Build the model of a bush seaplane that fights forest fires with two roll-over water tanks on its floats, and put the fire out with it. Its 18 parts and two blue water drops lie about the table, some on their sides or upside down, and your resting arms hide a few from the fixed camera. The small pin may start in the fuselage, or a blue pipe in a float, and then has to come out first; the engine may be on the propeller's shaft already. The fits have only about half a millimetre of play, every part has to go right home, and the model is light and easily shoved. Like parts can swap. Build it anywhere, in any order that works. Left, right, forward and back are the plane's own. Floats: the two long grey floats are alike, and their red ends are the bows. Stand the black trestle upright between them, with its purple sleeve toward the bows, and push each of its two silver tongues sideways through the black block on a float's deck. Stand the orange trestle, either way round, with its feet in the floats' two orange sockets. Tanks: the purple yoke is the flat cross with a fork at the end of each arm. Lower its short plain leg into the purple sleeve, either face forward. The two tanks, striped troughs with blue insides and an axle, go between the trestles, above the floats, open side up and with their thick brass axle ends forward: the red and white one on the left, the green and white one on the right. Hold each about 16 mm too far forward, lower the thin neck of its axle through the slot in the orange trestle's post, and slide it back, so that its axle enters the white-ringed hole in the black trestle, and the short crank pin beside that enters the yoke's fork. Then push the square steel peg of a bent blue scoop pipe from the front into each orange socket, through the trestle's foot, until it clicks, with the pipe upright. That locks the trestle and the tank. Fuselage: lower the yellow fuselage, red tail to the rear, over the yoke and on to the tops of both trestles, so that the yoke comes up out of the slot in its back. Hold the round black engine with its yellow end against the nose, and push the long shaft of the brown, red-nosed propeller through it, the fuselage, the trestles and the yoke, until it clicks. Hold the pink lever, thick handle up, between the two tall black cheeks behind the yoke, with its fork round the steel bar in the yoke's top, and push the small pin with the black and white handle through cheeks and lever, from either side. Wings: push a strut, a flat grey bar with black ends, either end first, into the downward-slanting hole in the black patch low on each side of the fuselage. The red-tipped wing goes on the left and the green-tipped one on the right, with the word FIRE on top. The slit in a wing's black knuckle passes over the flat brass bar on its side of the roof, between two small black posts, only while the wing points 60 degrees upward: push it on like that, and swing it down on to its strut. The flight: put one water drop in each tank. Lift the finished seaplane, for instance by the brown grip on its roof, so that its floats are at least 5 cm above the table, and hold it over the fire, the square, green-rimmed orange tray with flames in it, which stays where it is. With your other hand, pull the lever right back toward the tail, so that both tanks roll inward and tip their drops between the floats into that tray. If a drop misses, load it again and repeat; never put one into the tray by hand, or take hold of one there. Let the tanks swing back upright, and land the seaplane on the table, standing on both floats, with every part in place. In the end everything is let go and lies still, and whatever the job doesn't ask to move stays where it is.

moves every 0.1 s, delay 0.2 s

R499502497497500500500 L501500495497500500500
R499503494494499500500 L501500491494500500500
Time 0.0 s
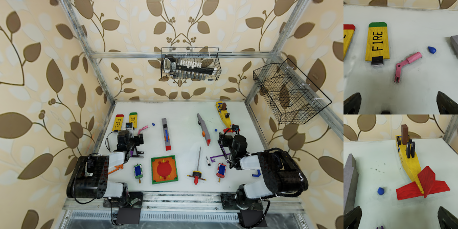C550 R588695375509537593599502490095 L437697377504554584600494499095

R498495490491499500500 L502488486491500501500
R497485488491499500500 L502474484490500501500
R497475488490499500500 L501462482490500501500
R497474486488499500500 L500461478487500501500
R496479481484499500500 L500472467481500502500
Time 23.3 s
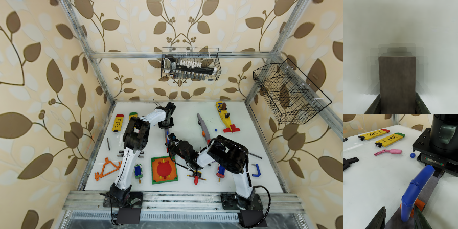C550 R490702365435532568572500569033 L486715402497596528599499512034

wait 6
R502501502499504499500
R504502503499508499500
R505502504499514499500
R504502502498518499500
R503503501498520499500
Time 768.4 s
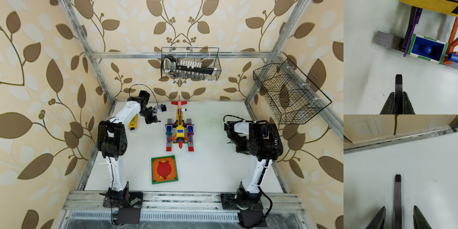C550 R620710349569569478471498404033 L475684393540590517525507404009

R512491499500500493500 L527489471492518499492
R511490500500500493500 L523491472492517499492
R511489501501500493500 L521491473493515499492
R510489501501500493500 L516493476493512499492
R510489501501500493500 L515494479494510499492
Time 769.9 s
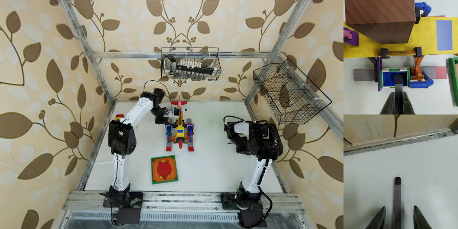C550 R621711348570567478472498404033 L493679384542591501496503400009

R508491501501500495500 L505499493497501498492
R507491501501500495500 L504498492497501498492
R507491501501500495500 L504498492496501498492
R507491501501500495500 L503498491496501499492
R507491501501500495500 L503498491496501499492
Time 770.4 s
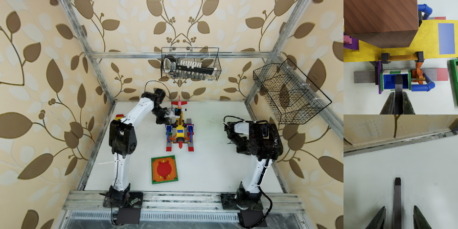C550 R621710348571567478472498404033 L494680384542591501496503400009

R507491501501500495500 L502498491496501499492
R506492501501500496500 L502498491496500499492
R505493501500500497500 L502498491496500499492
R503495501 L502498491496500499492
R502495501 L502498491496501499492
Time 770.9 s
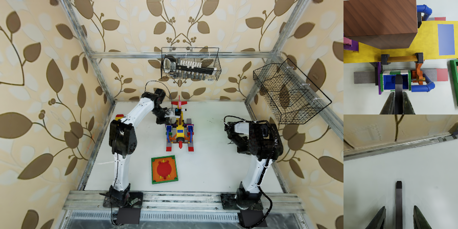C550 R623709349573565478472499404033 L494680384542591501496503400009

R501496501 L502498492496501499492
R501496501 L501498492496501499492
R500496501 L501498492496501499492
R500496500 L501498493496501499492
R500496500 L501498493497501499492
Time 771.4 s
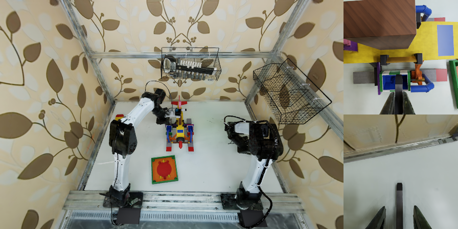C550 R623709349573564478472499404033 L494680384542591501496503400009

R500497501 L501498493497501499492
R500496501 L501499493497501499492
R500496501 L501499493497501499492
R500496501 L501499493497501499492
R500496501 L501499493497501499492
R500497501 L501499493497501499492
R500497501 L501499493497501499492
R500497501 L501499494
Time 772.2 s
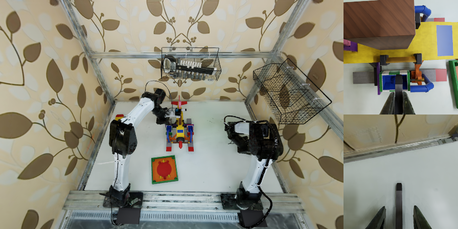C550 R623709348573564478472498404033 L494679383543590500496502400009

R500498501 L500499496
R500498501 L500499497
R500498501 L500499498
R500498502 L500499498
R500498501
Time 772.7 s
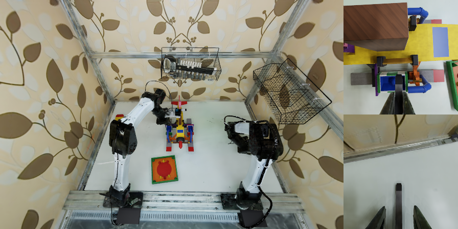C550 R623709348573564477472498404033 L494679382543590499495501400009

R500498501
R500498501
R500498501
R500498501
R500498501
R500498501
R500498501
hold
R501502502501499500500 L501500501
R502505502502499500500 L502500501500499500492
R504510502 L503502501499497500492
R505514501502498500500 L505503501499496500492
R504513499 L504504502499496500492
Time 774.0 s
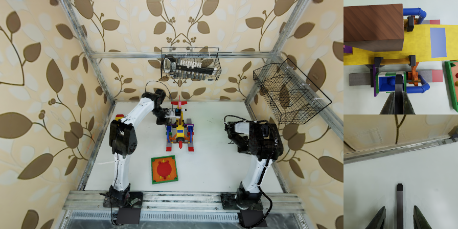C550 R623709349574564478472500404033 L495679382543590498495500400009

R503513498 L504505501499496500492
R503513499 L504507502499496500492
R503512499 L502507502499497500492
R503512498 L502506502
R503513497 L502506502
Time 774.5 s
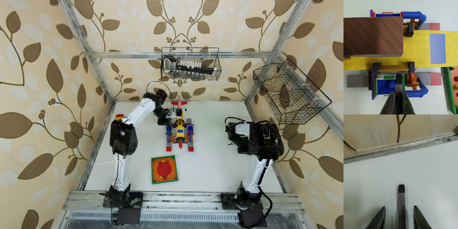C550 R625711349574564480472502404033 L496680381543590498498499400009

R503515496497499500500 L503506501
R503515496497499500500 L504507501
R503515496496499500500 L504507501
R502513496496498501500 L503507502
R502512495496498501500 L501507502
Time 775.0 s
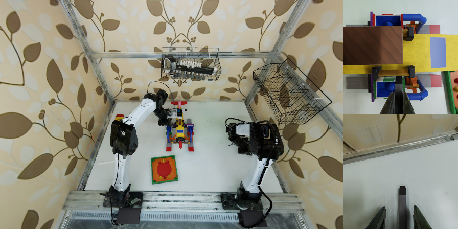C550 R625713349574564480472503404033 L497680381544590498498499400009

R501511495497498501500 L501507502
R500510495497499501500 L500507502
R500510496497499500500 L500507502
R500509496497499500500 L500507502
R500509496 L500507502
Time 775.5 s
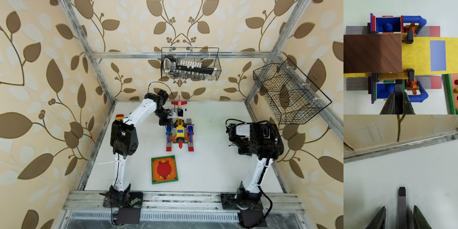C550 R626714349574564480473502404033 L498680381544590498498499400009

R500509496 L500507502
R500509496 L500507502
R500509496 L500507502
R500509496497499501500 L500507502
R500509496497499501500 L500506502
R500509497 L499505502
R500508497 L499504501
R500508497 L499503501
R500507497 L499502501
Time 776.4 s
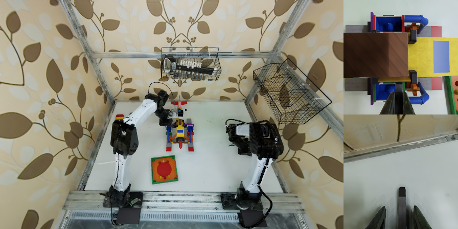C550 R626714349574564480473502404033 L498681381544590498499498400009

R500507497 L499502501
R500507497 L499502501
R500507497 L499502501
R500507497 L499502501
R500506497 L499502501
R500504498 L499502501
R499504498 L499502501
R499504498
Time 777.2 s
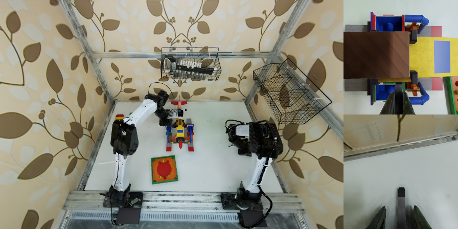C550 R626715348575563480474501404033 L498682381544590498499498400009

R498504498
R498504498
R498504498
R498504498
R498504498
R498504498
R498504498
R498504498
R498504498
R498504498 L500500501
R498504498 L501501501
R498504498 L502501501500499501492
R498504498 L503500501
R498504498 L504499501
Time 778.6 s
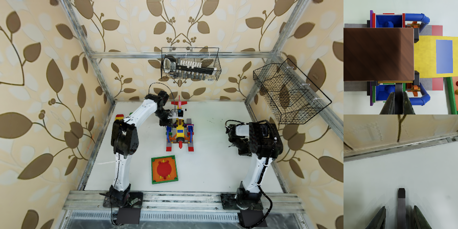C550 R626715348575563480474500403033 L498683382543590498500498400009

R498504498 L505498501
R498504498 L505498502
R498504498 L505498502
R498504498 L506498502
R498504498 L506497502
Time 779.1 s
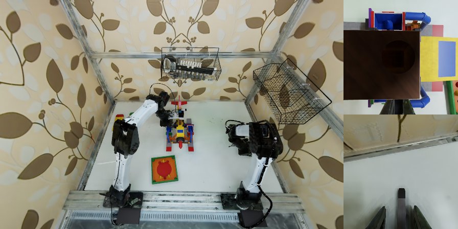C550 R626715348575563480474500403033 L499684381542591497500497400009

R498504498 L506497502
R498504498 L506497502
R498504498 L506496502
R498504498 L506496502502501498492
R498504498 L506495502502501498492
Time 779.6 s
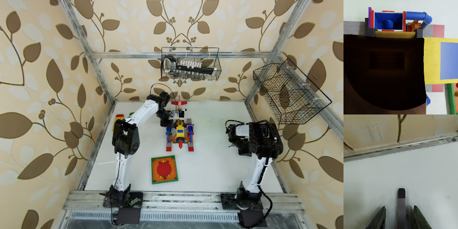C550 R626715348575563480474500403033 L499684381541591498501497400009

R498504498 L506495502502501498492
R498504498 L506495502502501498492
R498504498 L506495502502501498492
R498504498 L506495502502501498492
R498504498 L506495502502501498492
R498504498 L505496502
R498504498 L505496502
R498504499 L505496502
R498504499 L505496502
R498504499 L505496502
R498504499 L502495502
R498505499 L498495503502499498492
R498505499 L494494503
R498505499 L490492503502497498492
R497505499 L488490503502497498492
R497506499 L488486501502497498492
R497506499 L488485499502497498492
R497506499 L488485497501498498492
R497505499 L488486496
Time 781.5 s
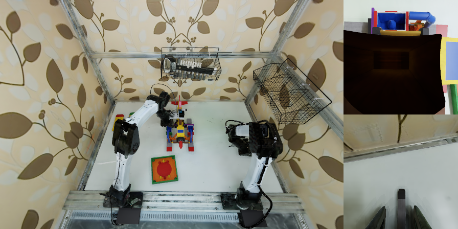C550 R627715348576562480474500403033 L499684383542591500501499400009

R497505499 L491489495
R497505499 L493491495
R497505499 L494491494500499500492
R497505499 L496492494
R497505499 L495492494499500500492
R497505499 L495493495
R497505499 L495493495
R497505499 L496493495
R497505499 L497494495
R497505499 L497494495
R497505499 L498494495
R497505499 L498494495
R497505499 L498494495
R497505499 L498494495
R497505499 L498494495
R497505499 L498494495
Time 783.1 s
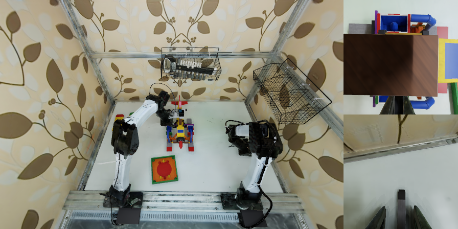C550 R627715348576562480474500403033 L499683383543590501502500400009

R497505499 L498494495
R497505499 L498494495
R497505499 L498495496
R497505499 L498495496
R497505499 L498495498
R497505499 L498494498
R497505499 L497495498
R497505499 L498495498
R497505499 L498495499
R497505499 L497495499
R497505499 L497495499
R497505499 L497495499
R497505499 L498495499
R497505499501501503466 L498495499
R498505499500501502466 L498495499
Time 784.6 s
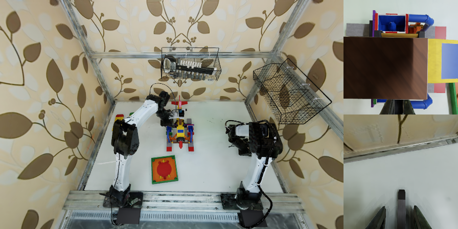C550 R627715348576562480474500403033 L499683382543590500502499400009

R498503497499500502486 L498496500
R499501497498500501492 L498496500
R499501497498500501492 L498496500
R499502497498500502492 L499496501
R498502497 L499497501
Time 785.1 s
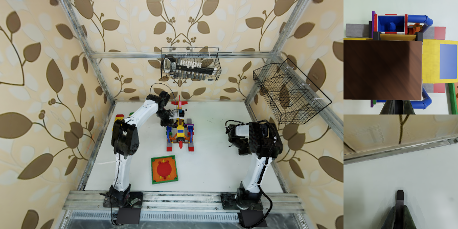C550 R627715349577561481474502403009 L500683382543590500501499400009

R498502497 L499497501
R498502497 L499497501
R498502497 L499497501
R498502497 L499497501
R499502497 L499497501
R499502497 L499497501
R499501497 L499498501
R499501497 L499498501
R499501497
R499501497
R499501497
R499501497
R499501497
R499501497
R499497497
R499493497
R497478497 L501501500
R495463497498500500492
R495463500
R491454510501497500492 L501501500
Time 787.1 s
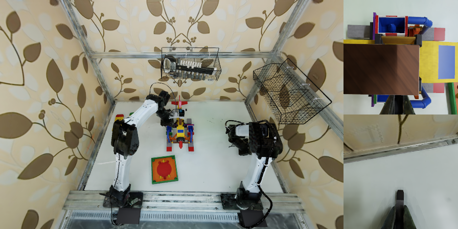C550 R627715347575562479474498403009 L500682382543590500502499400009

R485449518501494501492 L501502500500501500492
R482454523498489504492 L501502500
R484462524495486507492 L501502500
R487470521491483510492 L502503499
R487474521489481511492 L502503499
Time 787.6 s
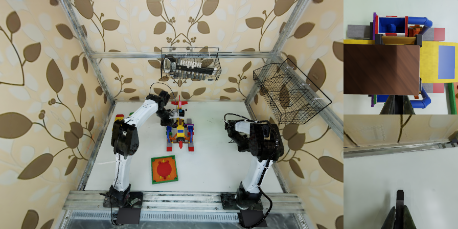C550 R621706350571567478480490403009 L500682382543590500502499400009

R486474523490480511492 L502503499
R485475523490479511492 L502504499
R484475522490478511492 L503504499
R484476521490477511492 L503504500
R484477521491476511492 L503504500
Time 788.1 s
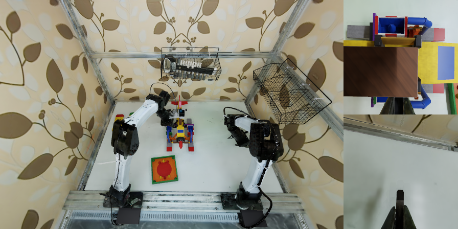C550 R616703356562576480503473404009 L500682382543590500502499400009

R484477521491476510492 L504504500
R483477521492476510492 L504504500
R483476521492476510492 L505504501500502500492
R482477519493475510492 L505505501
R482478518493475510492 L506505501
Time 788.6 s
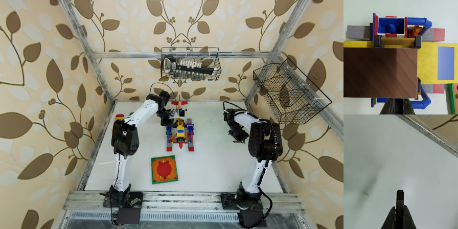C550 R609700363551585485536463415009 L500682382543590500502499400009

R482477518494474510492 L506505501
R482476519495474510492 L506505501
R482476518496474509492 L506505501
R481476518496474509492 L506505501
R480476517496473509492 L506505501
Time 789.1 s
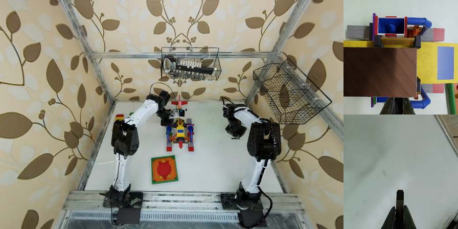C550 R602696368539591488565463433009 L500682382543590500502499400009

R480475517497473509492 L505505502
R480474515498473509492 L503505502
R480474515499473509492 L501505501
R480474515500473509492 L501504501
R479474515501472509492 L501504501
